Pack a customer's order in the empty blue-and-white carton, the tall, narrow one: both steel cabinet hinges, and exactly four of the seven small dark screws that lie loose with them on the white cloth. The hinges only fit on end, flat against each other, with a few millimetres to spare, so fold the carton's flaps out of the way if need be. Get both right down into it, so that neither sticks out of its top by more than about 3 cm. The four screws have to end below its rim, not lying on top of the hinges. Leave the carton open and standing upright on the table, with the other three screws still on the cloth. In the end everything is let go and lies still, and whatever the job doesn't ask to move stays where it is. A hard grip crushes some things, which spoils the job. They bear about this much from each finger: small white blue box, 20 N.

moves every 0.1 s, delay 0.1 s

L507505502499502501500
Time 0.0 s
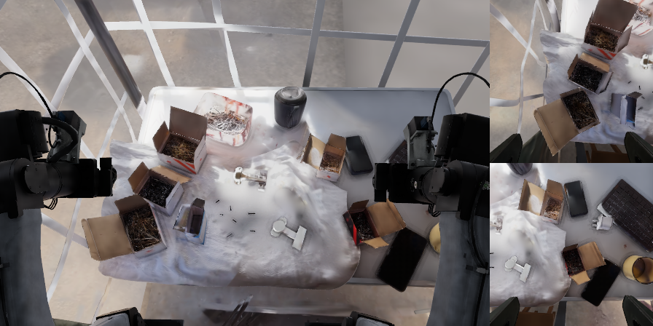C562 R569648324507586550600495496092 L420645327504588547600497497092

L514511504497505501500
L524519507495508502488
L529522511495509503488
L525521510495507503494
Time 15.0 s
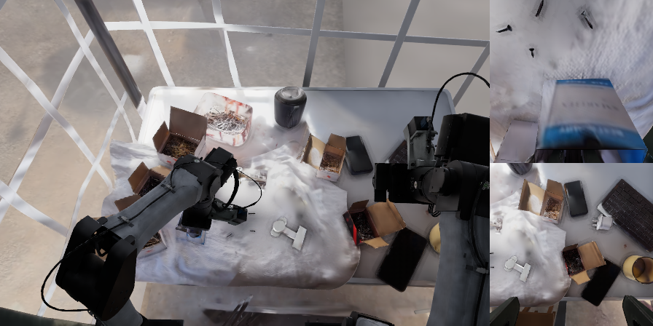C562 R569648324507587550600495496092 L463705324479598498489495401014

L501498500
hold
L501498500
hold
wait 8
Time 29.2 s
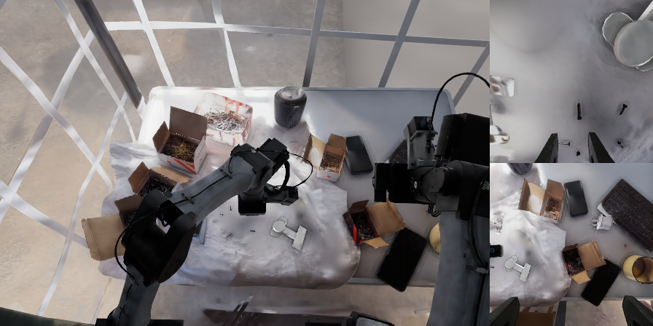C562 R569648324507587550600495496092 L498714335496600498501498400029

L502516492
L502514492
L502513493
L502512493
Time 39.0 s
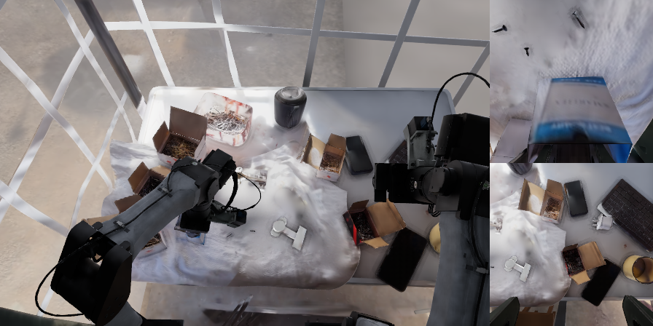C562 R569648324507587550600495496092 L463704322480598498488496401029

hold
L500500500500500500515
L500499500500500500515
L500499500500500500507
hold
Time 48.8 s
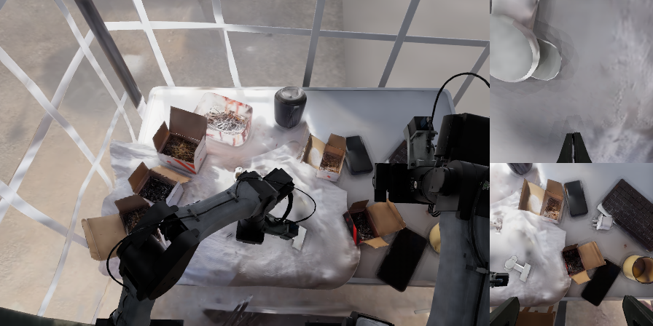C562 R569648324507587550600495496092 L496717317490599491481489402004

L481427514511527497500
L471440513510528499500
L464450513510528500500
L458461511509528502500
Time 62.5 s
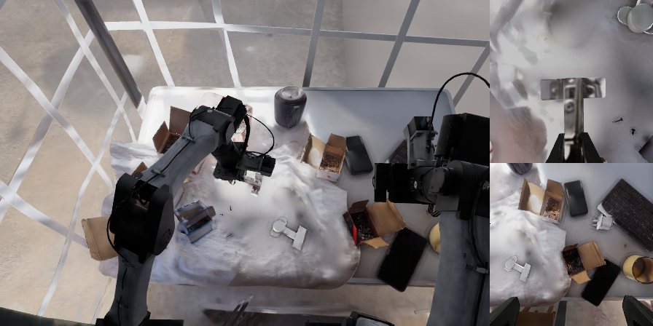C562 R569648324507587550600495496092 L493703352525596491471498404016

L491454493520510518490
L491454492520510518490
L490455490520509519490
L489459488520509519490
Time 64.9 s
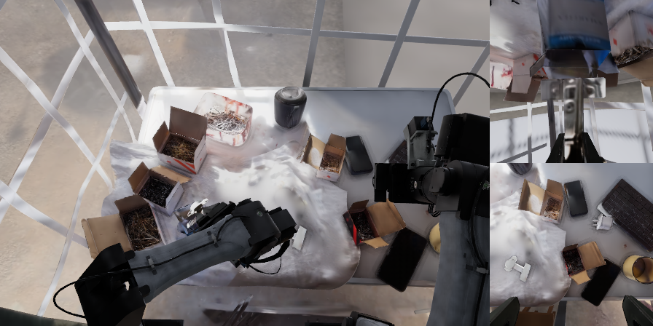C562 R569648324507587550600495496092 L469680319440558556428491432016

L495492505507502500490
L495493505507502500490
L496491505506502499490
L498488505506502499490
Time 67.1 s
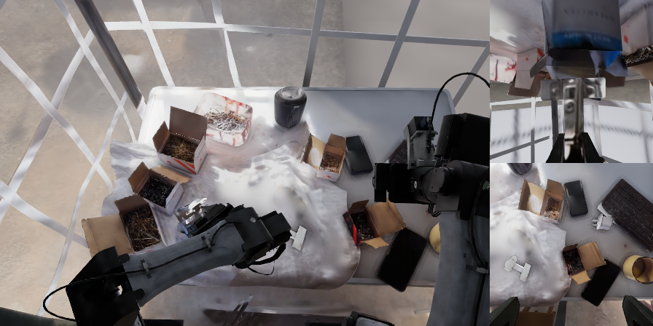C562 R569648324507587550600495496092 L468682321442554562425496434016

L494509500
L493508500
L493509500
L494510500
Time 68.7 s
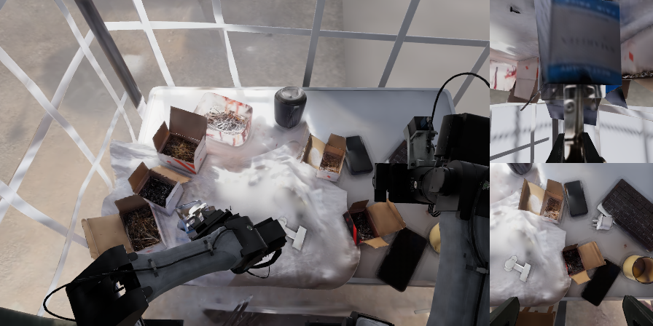C562 R569648324507587550600495496092 L467690321444552564424499435016

L495515499500502505490
L495515499499502506490
L495515499499502506490
L495514499499502506490
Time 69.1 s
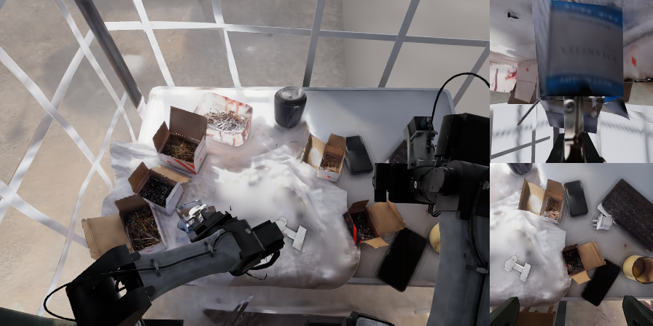C562 R569648324507587550600495496092 L466692322444550566423500436016

L495515498499502506490
L495516498499502506490
L495515499499502506490
L495515499499502506490
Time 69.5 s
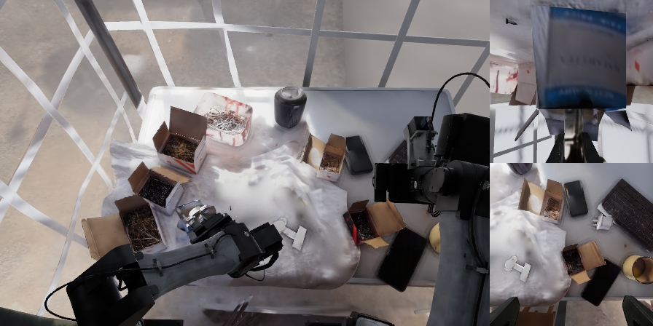C562 R569648324507587550600495496092 L466695322445549568422500437016

L495515498500502507490
L495515498499502507490
L495512498499502506514
L497509498499501505514
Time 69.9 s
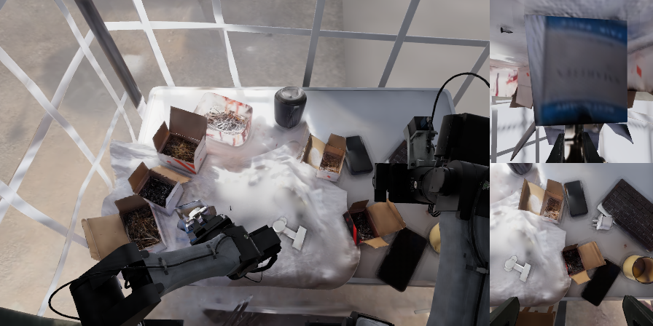C562 R569648324507587550600495496092 L465697322445547569421499438017

L497508497498501504511
L497508497498501504500
L497509496498500504500
L497509496498500503500
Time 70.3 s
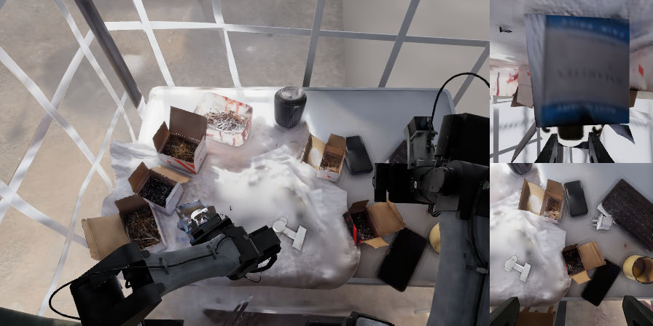C562 R569648324507587550600495496092 L465697323445546570421499439028

L497508497498500503500
L498505498
L499503499
L500502499
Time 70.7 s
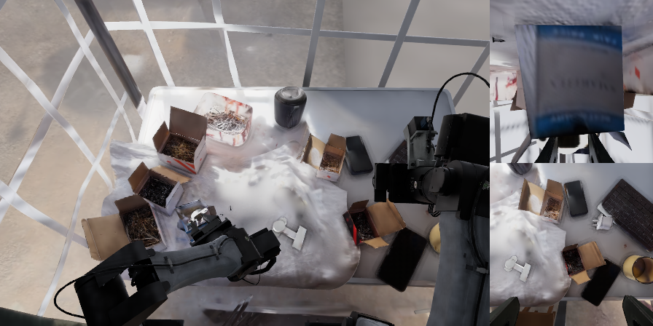C562 R569648324507587550600495496092 L465699322444545570421495439028

hold
hold
hold
hold
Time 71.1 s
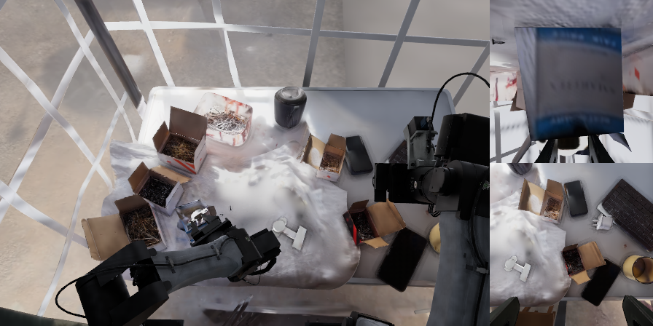C562 R569648324507587550600495496092 L465699322444545569421495439028

L505495493499500499500
L509490487
L514477486494500493500
L519466489490498486500
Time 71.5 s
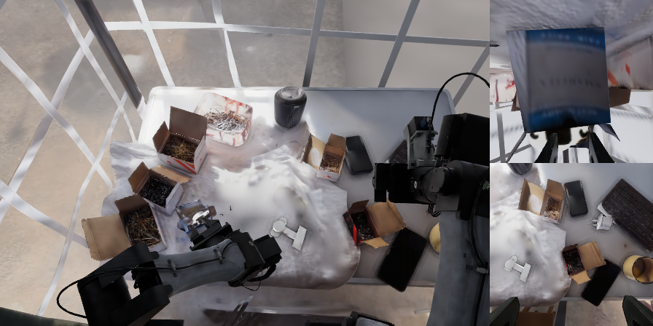C562 R569648324507587550600495496092 L465698319443545569420491440028

L523467493486496480500
L527473495484496477500
L529486497481496478500
L529494497479497479500
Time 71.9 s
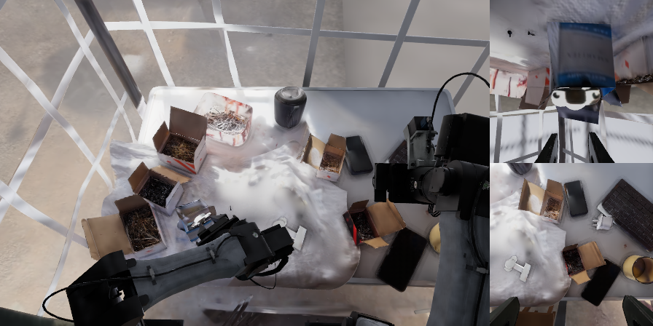C562 R569648324507587550600495496092 L473689317450561561421497439028

L530498499479496479500
L531501499479496480500
L532503499478497481500
L532503499478497480500
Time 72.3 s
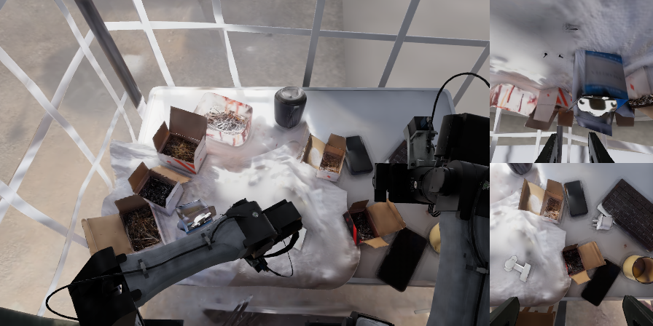C562 R569648324507587550600495496092 L482688318462580547424503435028

L533503499478497479505
L534502498478497479505
L535504497478497479500
L535504497479497478500
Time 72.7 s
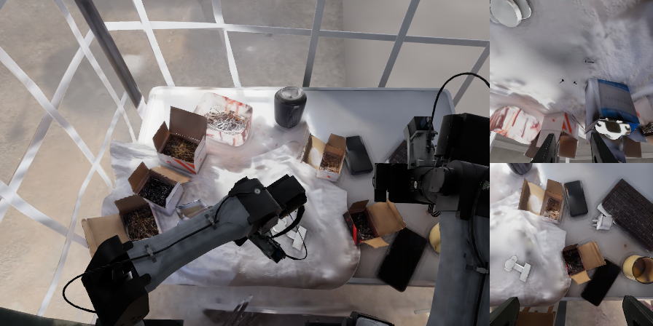C562 R569648324507587550600495496092 L491690319477593529428504430033

L534505497479497478500
L535505498479497477500
L537506499479497476500
L537507499480497475500
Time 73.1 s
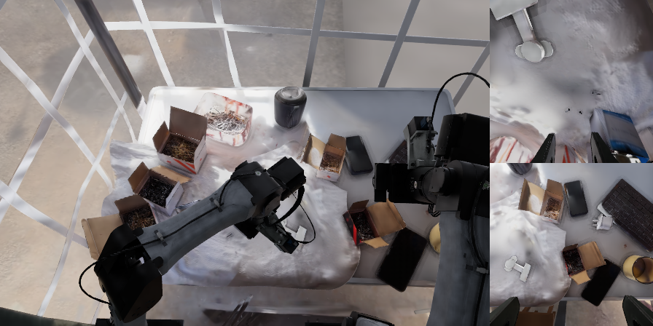C562 R569648324507587550600495496092 L499694318492599509433501426033

L536508498480497475500
L536508497480498475500
L535510496479498475500
L533512496479498476500
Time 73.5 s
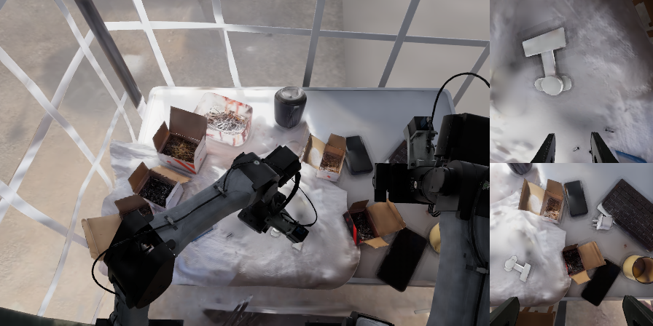C562 R569648324507587550600495496092 L509699319513599491437502422033

L530513495480498477500
L525514493481498480500
L519512492482498483500
L515508493484498485500
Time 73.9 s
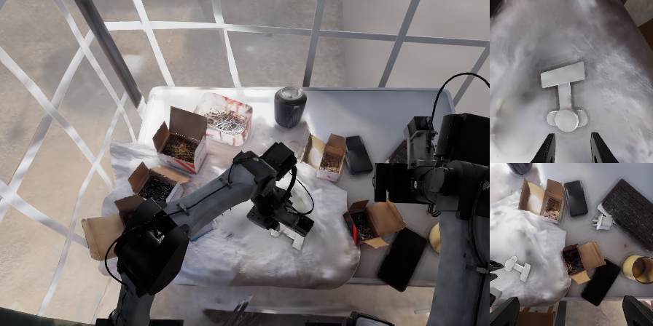C562 R569648324507587550600495496092 L517706319532592477440501420033

L513505495487498487500
L511503496489498488500
L509502497490498490500
L507502497491498491500
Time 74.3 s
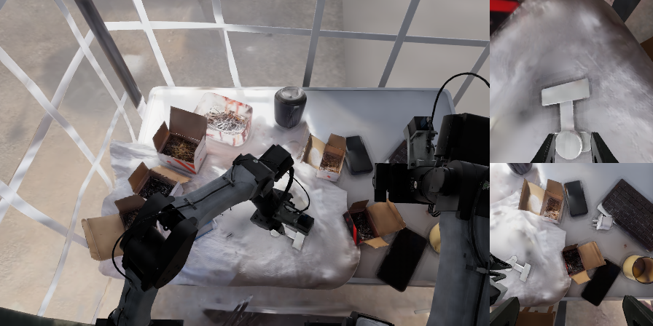C562 R569648324507587550600495496092 L521709318541586469441499419033

L507502499491498491500
L507503499491499491500
L505501499492499492500
L503499499494499494500
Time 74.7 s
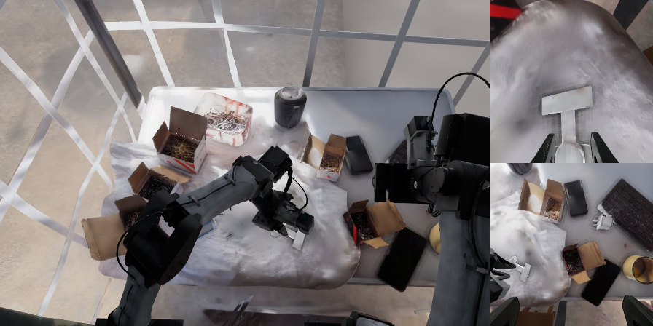C562 R569648324507587550600495496092 L523712318546582465442498419033

L502496500496499495500
L502495501497499495500
L502495501496499496500
L502495501497499496500
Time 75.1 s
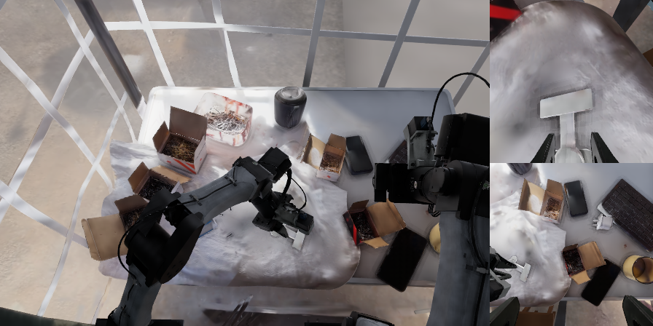C562 R569648324507587550600495496092 L523712317547581464442497418033

L501495502497499496500
L501497501498500497500
L501498501
hold
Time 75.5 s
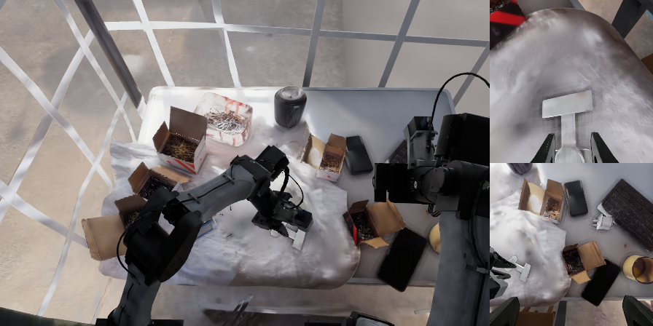C562 R569648324507587550600495496092 L523711317550578462443496418033

hold
hold
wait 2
L503505501
L505509501501499500500
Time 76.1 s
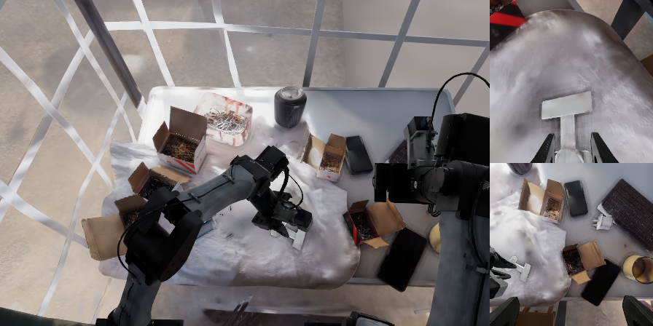C562 R569648324507587550600495496092 L523711317550577461443496418033

L506512501
L504511498
L502512496
L501513495
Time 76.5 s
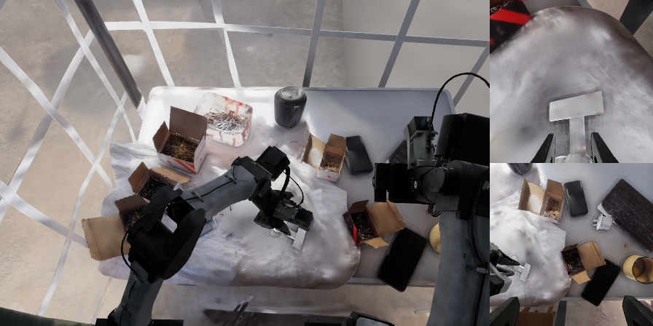C562 R569648324507587550600495496092 L525714319552577463443499418033

L500513495
L499514494499499503500
L498512494498499503500
L498509494498499503500
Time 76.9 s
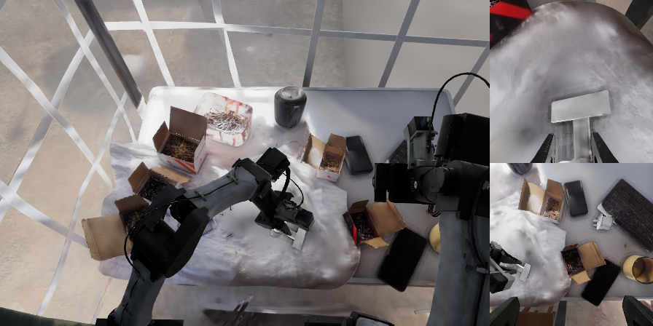C562 R569648324507587550600495496092 L525716320552577464444499417033

L498507494499499503500
L498506494
L498506494
L499505494
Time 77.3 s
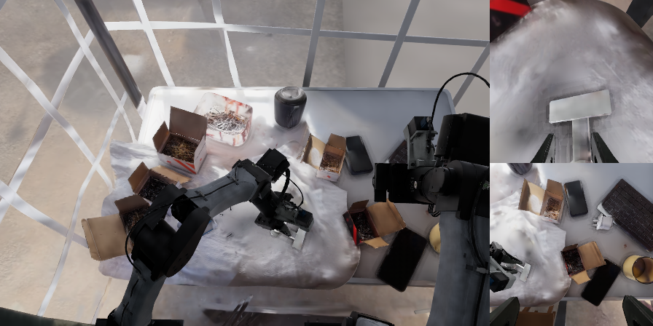C562 R569648324507587550600495496092 L525717319552577463444498417033

L500503495
L500502497
hold
hold
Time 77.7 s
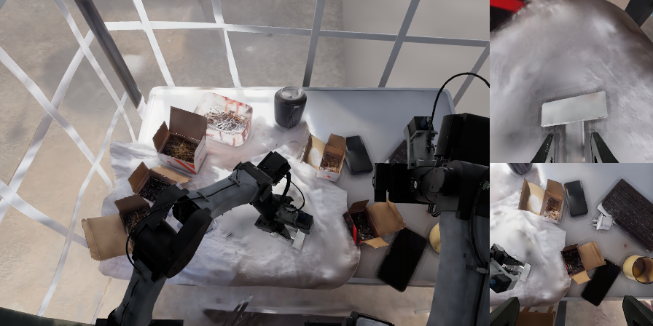C562 R569648324507587550600495496092 L525719318551578463445496417033

hold
hold
hold
L500498500500501499467
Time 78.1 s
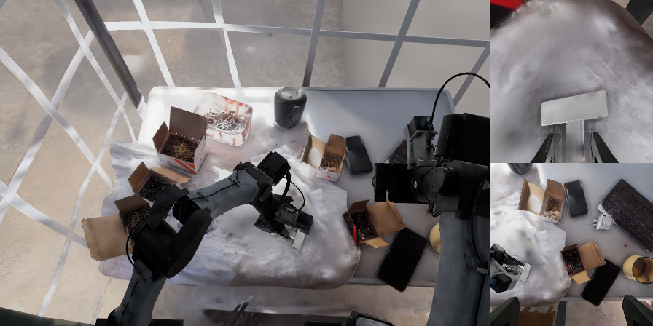C562 R569648324507587550600495496092 L525719318550578463445496417033

L500498500500501499467
L500498500500501499485
L500498500500500499485
L500498500500500499485
L497484500504502503490
L494469500508503507490
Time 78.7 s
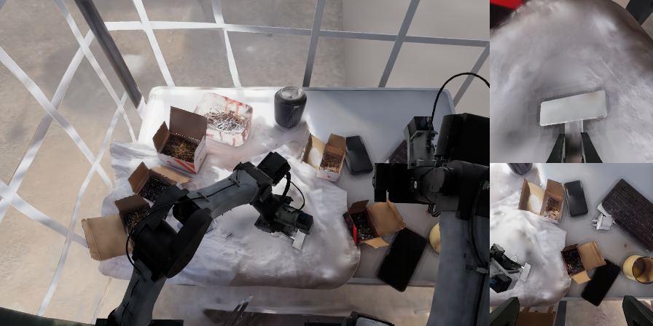C562 R569648324507587550600495496092 L525719318550578463445496417015

L490452502515506511490
L492437508522508511490
L490434512526509510490
L485441513527509511490
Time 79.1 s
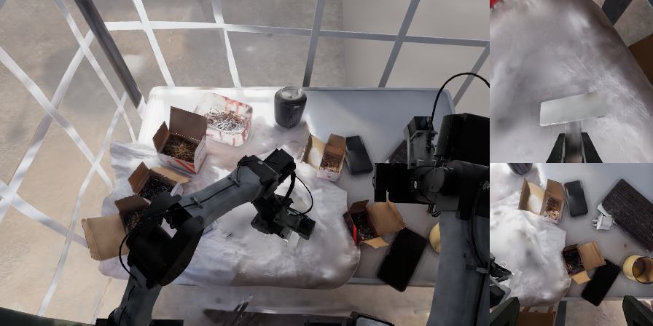C562 R569648324507587550600495496092 L520709315534587465441492420016

L478453511526508514490
L474461510526508515490
L471464509526508516490
L469464509526508516490
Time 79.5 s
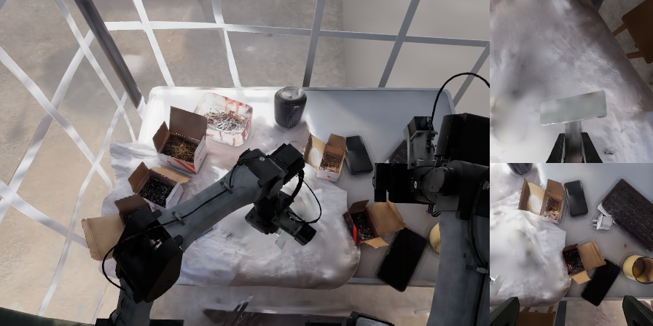C562 R569648324507587550600495496092 L514698314519596479435497424016

L468465510526508515490
L467467510526508515490
L463471508525508517490
L459475504524508519490
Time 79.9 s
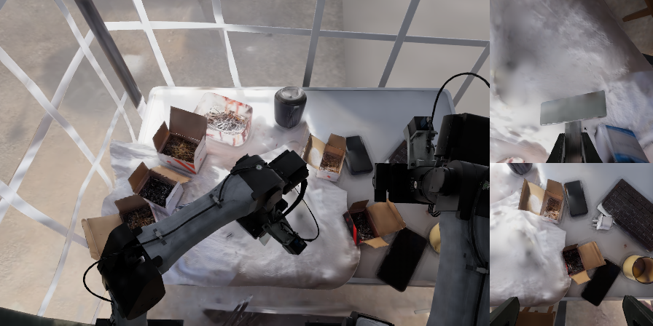C562 R569648324507587550600495496092 L503689314500600502428502431016

L458478504524508520490
L457477505524507520490
L455476506524507519490
L453477507525507519490
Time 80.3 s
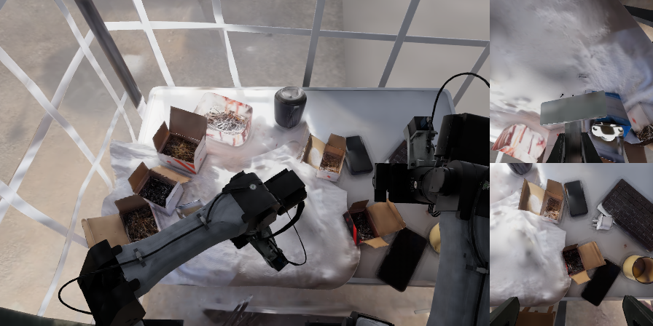C562 R569648324507587550600495496092 L492684312482596522421500438016

L454480508523507518490
L459483509520506516490
L465486510517505513490
L471487509515504511490
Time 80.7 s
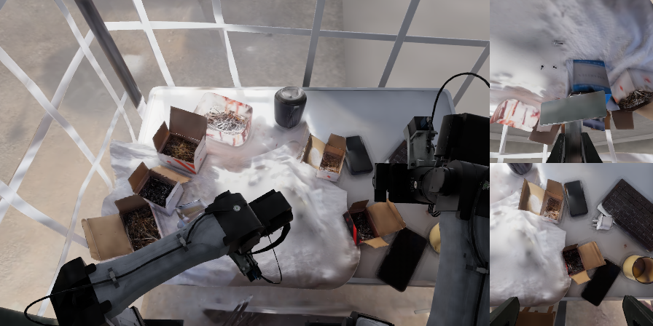C562 R569648324507587550600495496092 L480682312470588537418497443016

L481488508512503507490
L487492508511502505490
L490496508509502504490
L490497507508501504490
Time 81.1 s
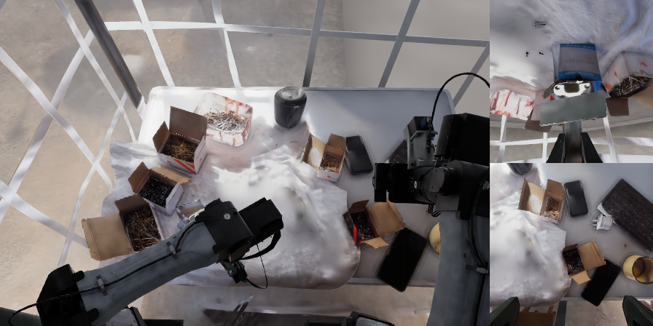C562 R569648324507587550600495496092 L473681313464581546417494445016

L490497507508501503490
L490496507508501503490
L490496507508500503490
L490496508508500503490
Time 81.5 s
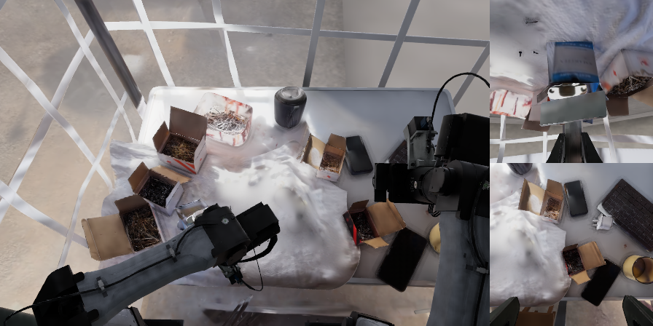C562 R569648324507587550600495496092 L471684313462579548416493445016

L493494507507500502490
L494492506506500502490
L496491506506500501490
L496491506506500501490
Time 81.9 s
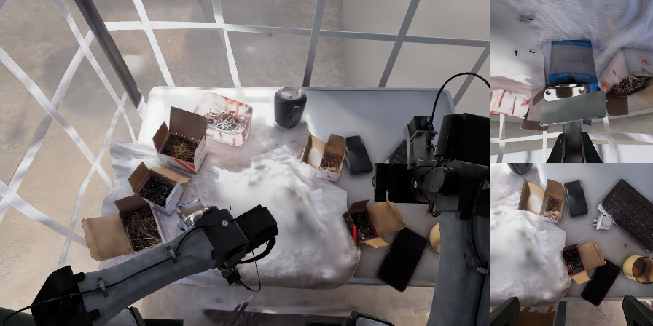C562 R569648324507587550600495496092 L470685313461578549416493445016

L496491506506500501490
L496491506506500501490
L497492505505500501490
L498495503503500500490
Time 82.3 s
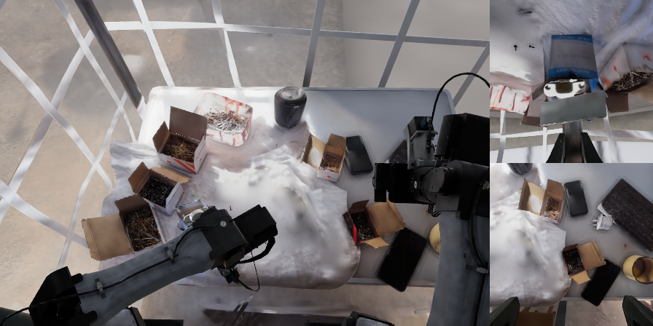C562 R569648324507587550600495496092 L469683314461576552416494445016

L499498502
hold
hold
hold
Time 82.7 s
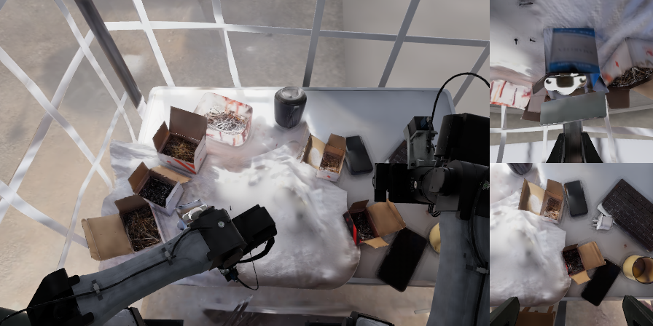C562 R569648324507587550600495496092 L469682315461575554416495445016

hold
L501506499
L501512499501500500490
L500516499
L499517499
L498513503501499500490
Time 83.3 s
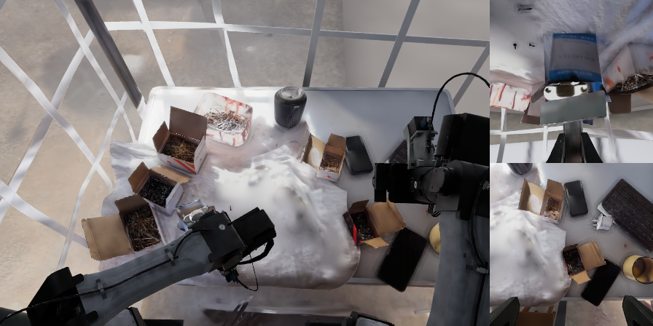C562 R569648324507587550600495496092 L469686315461575554416496445016

L495510507
L493505510
L491502510
L492500510
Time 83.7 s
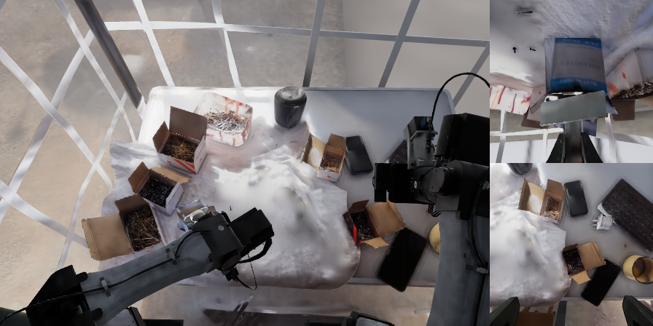C562 R569648324507587550600495496092 L468689317462574555416498445016

L494499507
L495499506
L494500507
L494500508
